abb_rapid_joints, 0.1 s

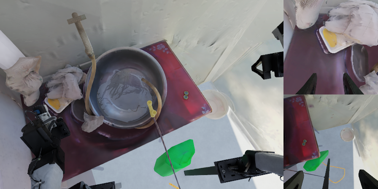R joints -12 77 98 -83 -6 -11, 279 -350 305, 49 1 -87, 1 -100 0, 92. L joints 19 61 22 -1 3 3, 291 403 86, 74 21 -64, 26 -96 -1, 46. Camera 36 98 771, 42 -7 -91, -17 -98 0
T_ROB_R: MoveAbsJ [-12.2,76.8,98.2,-83.0,-6.4,-11.3], vmax, fine, tool0;
T_ROB_R: g_MoveTo 92.2;
T_ROB_L: MoveAbsJ [19.4,60.8,22.3,-1.4,2.8,3.0], vmax, fine, tool0;
T_ROB_L: g_MoveTo 46.3;

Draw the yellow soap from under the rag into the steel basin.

T_ROB_L: MoveAbsJ [20.2,71.0,24.3,8.4,3.9,3.6], vmax, fine, tool0;
T_ROB_L: g_MoveTo 45.6;
